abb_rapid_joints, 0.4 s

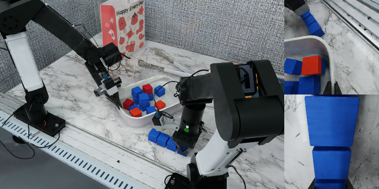R joints 37 73 31 -47 -2 -54, 135 -197 24, 0 4 -100, 100 1 0, 30. L joints -30 89 37 -24 50 92, 158 64 64, -25 -74 -63, -83 50 -26, 6. Camera -366 -326 658, 67 38 -64, 49 -87 0
T_ROB_R: MoveAbsJ [36.7,73.1,31.3,-46.6,-2.2,-53.9], vmax, fine, tool0;
T_ROB_R: g_MoveTo 29.8;
T_ROB_L: MoveAbsJ [-30.0,89.3,37.2,-24.2,50.1,91.7], vmax, fine, tool0;
T_ROB_L: g_MoveTo 5.7;

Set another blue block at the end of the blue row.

T_ROB_R: MoveAbsJ [37.1,73.4,30.8,-45.7,-2.3,-52.9], vmax, fine, tool0;
T_ROB_R: g_MoveTo 43.6;
T_ROB_L: g_MoveTo 0.8;
